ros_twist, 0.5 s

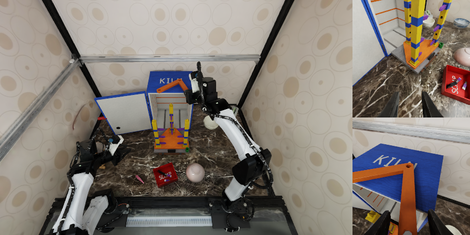R 465 -112 393, 86 36 -37, 38 -92 0, 50. L 233 222 202, 60 -68 -42, -75 -66 0, 32. Camera -145 -36 907, 64 0 -77, -1 -100 0

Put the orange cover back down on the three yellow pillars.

right_twist: {linear: {x: 0.020, y: 0.011, z: -0.017}, angular: {x: 0.00, y: 0.00, z: 0.00}}
right_gripper: {position: 0.051}
left_twist: {linear: {x: -0.001, y: 0.000, z: 0.000}, angular: {x: 0.00, y: 0.00, z: 0.00}}
left_gripper: {position: 0.032}
